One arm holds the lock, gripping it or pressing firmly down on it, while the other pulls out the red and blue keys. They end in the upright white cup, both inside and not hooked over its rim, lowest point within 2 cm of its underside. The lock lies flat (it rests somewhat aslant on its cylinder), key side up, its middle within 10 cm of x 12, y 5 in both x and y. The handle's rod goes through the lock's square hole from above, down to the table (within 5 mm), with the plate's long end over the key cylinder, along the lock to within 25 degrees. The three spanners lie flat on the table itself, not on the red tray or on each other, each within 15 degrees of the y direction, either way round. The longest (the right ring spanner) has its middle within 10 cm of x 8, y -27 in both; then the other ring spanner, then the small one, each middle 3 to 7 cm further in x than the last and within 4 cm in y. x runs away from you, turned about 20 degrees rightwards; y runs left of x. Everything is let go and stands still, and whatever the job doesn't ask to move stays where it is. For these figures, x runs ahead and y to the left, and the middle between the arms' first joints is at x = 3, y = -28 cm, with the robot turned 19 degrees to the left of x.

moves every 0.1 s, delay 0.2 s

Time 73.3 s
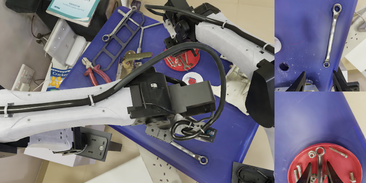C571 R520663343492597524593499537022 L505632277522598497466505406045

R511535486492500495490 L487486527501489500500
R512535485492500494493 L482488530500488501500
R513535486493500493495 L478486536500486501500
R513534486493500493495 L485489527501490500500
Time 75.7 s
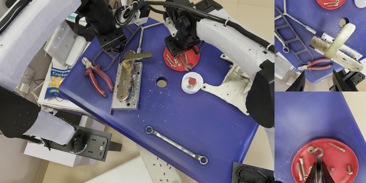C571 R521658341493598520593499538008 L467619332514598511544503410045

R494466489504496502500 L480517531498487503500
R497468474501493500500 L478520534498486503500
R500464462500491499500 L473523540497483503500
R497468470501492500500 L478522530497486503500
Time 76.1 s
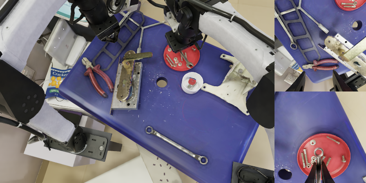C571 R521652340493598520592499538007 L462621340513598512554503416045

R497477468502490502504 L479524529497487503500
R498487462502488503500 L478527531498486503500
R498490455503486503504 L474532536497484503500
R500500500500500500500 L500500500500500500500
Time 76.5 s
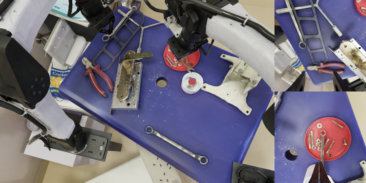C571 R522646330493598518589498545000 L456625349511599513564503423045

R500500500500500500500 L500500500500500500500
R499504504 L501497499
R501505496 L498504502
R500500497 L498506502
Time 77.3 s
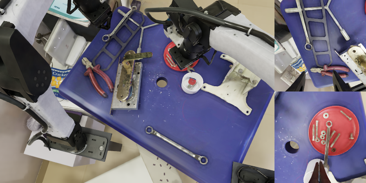C571 R523647324493598517587497550000 L454626353510598515568504427045

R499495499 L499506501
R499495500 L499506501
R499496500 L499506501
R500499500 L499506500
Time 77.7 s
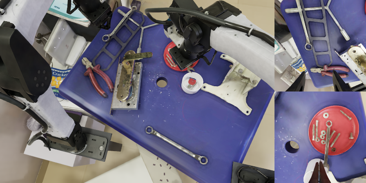C571 R523646324492598518587497550000 L454626353511598515568504427045

L499505500
L499503500
L499502499
L499501499
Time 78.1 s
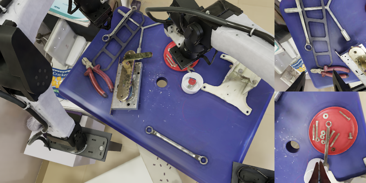C571 R523646324492598518587497550000 L454627353510598514568503427045

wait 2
R505501501501502500528 L494515500496498503500
R510501502502503501528 L489529502493496505500
R514501502503505501516 L484541502490494507500
R513499503503505501500 L485534501491494506500
R510504503503505502500 L484526511496491504500
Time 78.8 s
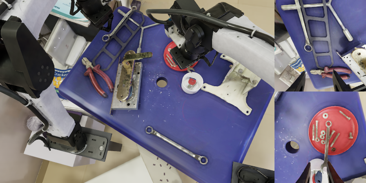C571 R524646324491598520588498548027 L452634354507599508569501428045

R506508503504504502500 L485520520501490503500
R506511502503504501500 L484518523502489503500
R506509502502503500500 L488512518502491502500
R505508503503503501500 L493510513503494501500
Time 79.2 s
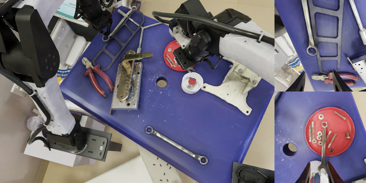C571 R525648325489596525589499545027 L448643357504600505574500433045

R504506505503503501500 L497508511504496501500
R504506504503503501500 L498510505502497501500
R504505505503503501500 L497514499
R505505504502502501500 L497514498
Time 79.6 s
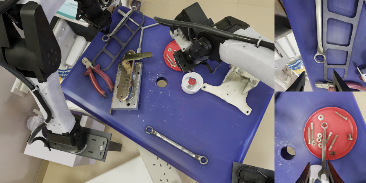C571 R524650325487595528590499544027 L447647362504600509577503437045

R505503504 L497511498
R505505503 L498507498
R504507503 L499504498499499500500
R504509502500502499500 L500503498
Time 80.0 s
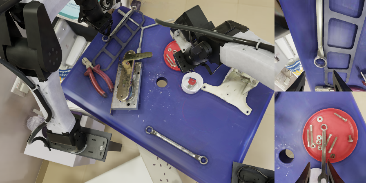C571 R524652326486594530590500543027 L447650362504600509578503437045

R504508502 L500503498
R504507502 L500503498
R504507502 L500503498
R504507502 L500503497
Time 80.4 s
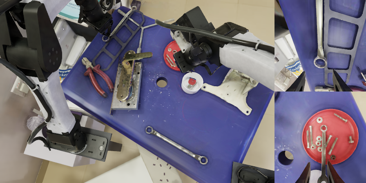C571 R524653326486594531591500542027 L447651362504600509578503437045

R504507502 L500502498
R504507501
R504507501
R503507500
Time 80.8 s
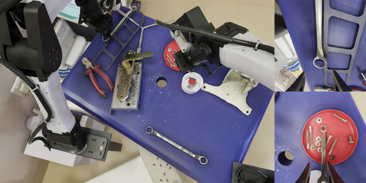C571 R524653327486594532591500541027 L447651361503600508578502437045

R502506500
R501505500
R501505499
R500504500
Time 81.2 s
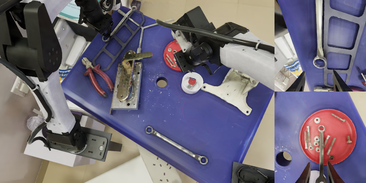C571 R525653327487594531591499541027 L447651361503600508578502438045

R500502500
hold
hold
hold
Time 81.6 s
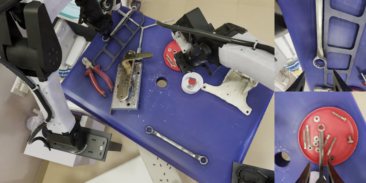C571 R525654327487594531591499541027 L447651361503600508578502438045

R498497508500499500500
R496496516501498500500
R497503512501498499500
R499508504501498500500
R498507501
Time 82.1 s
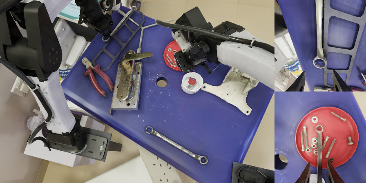C571 R526656328488595529592499540027 L447651361503600508578502438045

R500508498
R500506498
R500504498
R499502499499498499494
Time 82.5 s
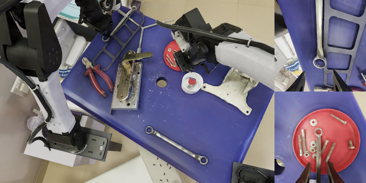C571 R525658329488594530592499540027 L447651361503600508578502438045

R499502499500498499494
R499501499500498499488
R499499499500498500488
R500499498500498499490
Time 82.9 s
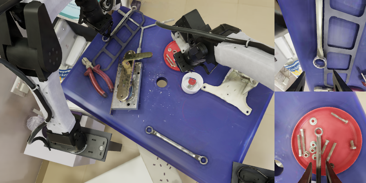C571 R525659329488595530592499540020 L447651361503600508578502438045

R500499497499498499493
R497487502502499501495
R494474508505499503495
R493468510506499504495
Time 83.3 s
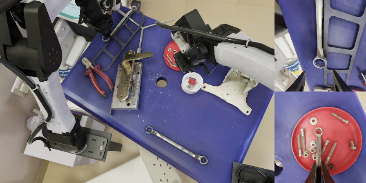C571 R526659329488595530591498541008 L447651361503600508578502438045

R492462511507499505504
R491456512508500505500
R492450511508500505500
R489436500507498507500
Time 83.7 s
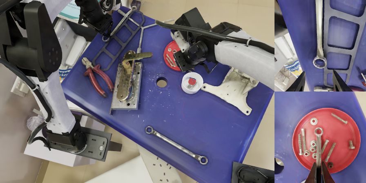C571 R525658329489595529591498542008 L447651361503600508578502438045

R486425488506495508500
R488433477506492509500
R489447470508489510500
R493466458505486509500
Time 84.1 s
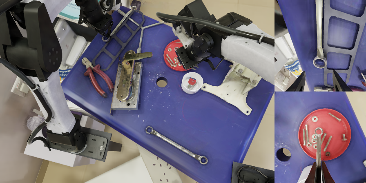C571 R526645327487595530590499543008 L447651361503600508578502438045

R495481462502488506500
R495486462504487507500
R495487460506485508500
R498487452507483509500
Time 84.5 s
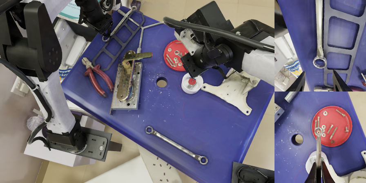C571 R526640316479593532585501552008 L447651361503600508578502438045

R495485466506487508500
R495489465505486508500
R495495462506485508500
R498499453506483508500
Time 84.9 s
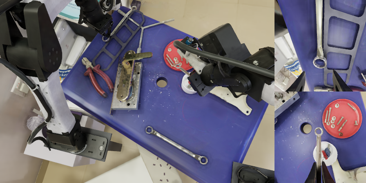C571 R527639305471589534578502562008 L447651361503600508578502438045

R495494465505487507500
R496498467504487507500
R497504465505486507500
R500510457505484506500
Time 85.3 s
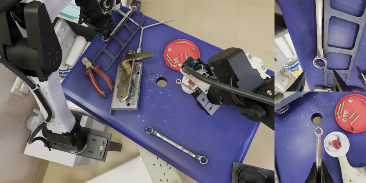C571 R529642295464587534571502570008 L447651361503600508578502438045

R497503468504487506500
R498508474504490505500
R499514478505492505500
R502519476504493504500
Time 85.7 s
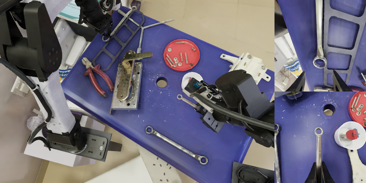C571 R530647285458584533563501578008 L447651361503600508578502438045

R500518483502494503500
R497514490500496502500
R496512493499496502500
R496513493498497501500
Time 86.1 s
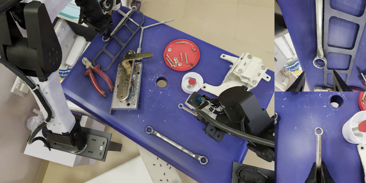C571 R532654280455582534560499580008 L447651361503600508578502438045

R496512492498497501500
R496509494499497502500
R495506494499497502500
R495506494499497502500
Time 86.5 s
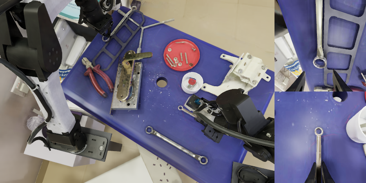C571 R532659280455583534559499581008 L447651361503600508578502438045

R494506495500497503500
R494507496500497503500
R495504495499497503500
R495501494499497502500
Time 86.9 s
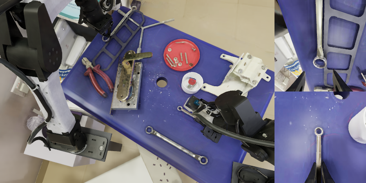C571 R532662280455582534559499581008 L447651361503600508578502438045

R495498495499497503500
R495497496500498503500
R494497495500498503500
R495498495499498502500
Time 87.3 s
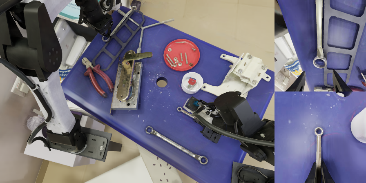C571 R532663280455582534559499581008 L447651361503600508578502438045

R495497496
R496497497
R497497498
R498498500
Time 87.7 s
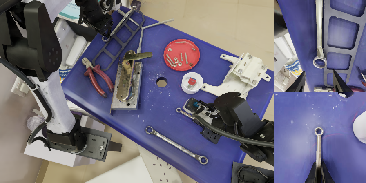C571 R531663279454582533557500582008 L447651361503600508578502438045

R499498500
R500498501
R500498501
hold
hold
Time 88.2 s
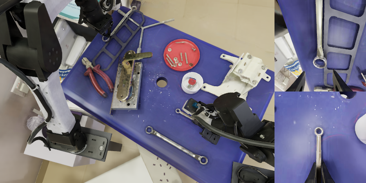C571 R530663279453582532557500582008 L447651361503600508578502438045

hold
R500499501500500500514 L501515500501499499500
R500499501501500500512 L502530499
R500499501501500500507 L501527495
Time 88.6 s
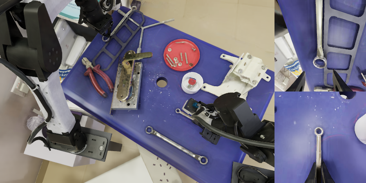C571 R530663279453582532557500582010 L447652362504600509578503438045

R496489506503500502500 L501518494
R492479510505500504500 L501510499500498500500
R492470515507501506500 L501506500501498499494
R492463520508503507500 L500505499500499500494
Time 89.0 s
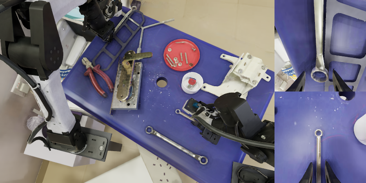C571 R530662279452581533557500582020 L447660361504599509578503438045

R500458517505503505500 L500503498499499500488
R508455514503504503500 L500501499500499500488
R509456513503503503500 L500501499500499500488
R514459515504501503500 L499501500500499501488
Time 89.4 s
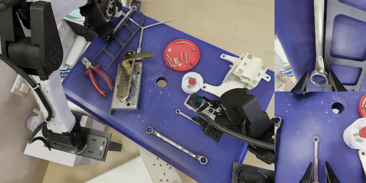C571 R530652281450579537558499581020 L447661361505599510579502439033

R523465515504500501500 L499501500500499501494
R528466516504498500500 L498501500500499501494
R519470514505497501500 L498501500500499501494
R519470514506495501500 L499494503502500500504
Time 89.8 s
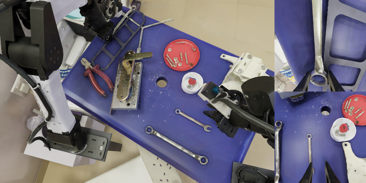C571 R538642284452579538563501578020 L447661361505599510579502439031

R524471512505495500500 L500487506504500500500
R529468515506496499500 L501481509505500499500
R520471514507495500500 L501480510506500499500
R522474514505494500500 L502476511507500499500
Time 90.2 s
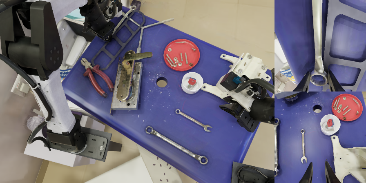C571 R549634286453580538564501577020 L447661361505599510579502439031

R527477514502494499500 L502472512507500499500
R532477518501495499500 L502468513508500499500
R531475518503494499500 L504462513509501499500
R531473517505493499500 L507458513509502499500
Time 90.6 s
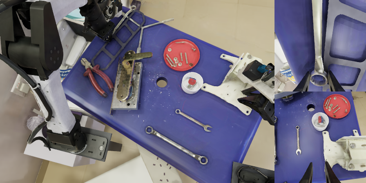C571 R558628289454581537565502576020 L447661361505599509579502439031

R531471517506493499500 L508454514510503498500
R523477515506493499500 L509456515511503498500
R527475513505492499500 L511443507510505497500
R534472510503492499500 L513429499508506497500
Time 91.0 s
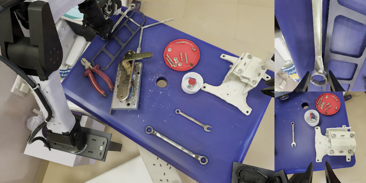C571 R569620292455581537564501577020 L447657361504599510579503439031

R527477512504493499500 L514425493509510497500
R513487511506493499500 L515428491512513496500
R503495507505494500500 L514436483510516496500
R502497505503496501500 L512451488508513496500
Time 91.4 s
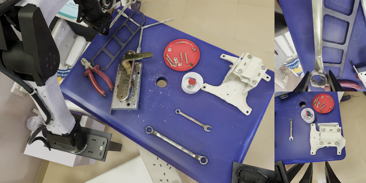C571 R578613294454582535562501579020 L448644358504599509577503437031

R502498505502498501500 L512460482506515496500
R502499505 L512466473504518497500
R501499504 L513466463503521497500
R501500503 L514465459503523497500
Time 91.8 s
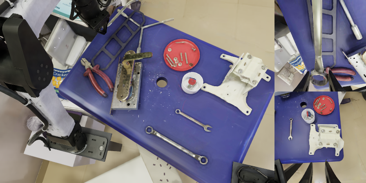C571 R578612294453581535559499581020 L450635352505599510570504429031

R500500501 L515465459504524496500
L514467465504522496500
L516469463504523496500
R499502499499500500500 L518471462504524496500
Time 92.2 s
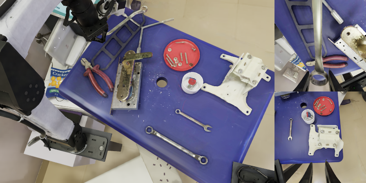C571 R578612295452581535558499581020 L452626339507599507554503416031

R499502499 L517475465503522496500
R499502499 L519477464503523496500
R499502499 L521479462502524496500
R499502499 L519482466502521496500
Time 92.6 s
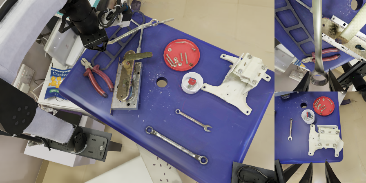C571 R578612295452580535558499581020 L457621330508599507536503407031

R499503499 L521483465502521495500
R498503499 L523486463502522495500
R498503499 L521487466502520496500
R499504499499499500500 L522489465501520496500
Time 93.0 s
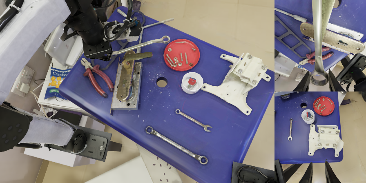C571 R578612295452580535558499581020 L462619321510599505519503402031

R499504498 L524491463501521496500
R499504499 L521492467500519496500
R499504498 L522494468501518496500
R499504498 L525497467501519495500
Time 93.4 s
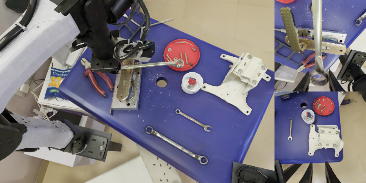C571 R578612295452581535558499581020 L471619310510599502496502400031

R499503499 L524497469501517495500
R499502499 L524502472500515497500
R499501500499499500500 L524508472499515498500
R499501499 L526514471497516500500
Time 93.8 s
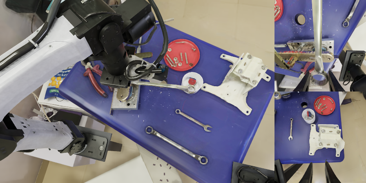C571 R578613295452581534558500581020 L478621303510600500480502402031

L518511479497511500500
L518514480498510500500
R499500500 L521517478498510498500
L525522474498512499500
